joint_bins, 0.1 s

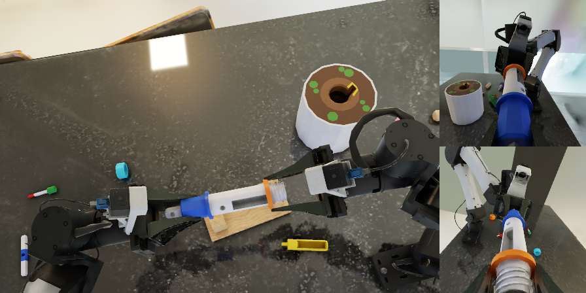R joints 42 50 33 11 -43 -16, 142 -63 299, 8 99 -8, 98 -6 21, 44. L joints -35 63 25 46 59 -10, 153 63 288, -8 -99 7, -100 8 5, 30. Camera 5 8 844, 39 -2 -92, -24 -97 -8

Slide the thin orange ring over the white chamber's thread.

129 129 128 129 128 128 0 128 128 128 128 128 128 0
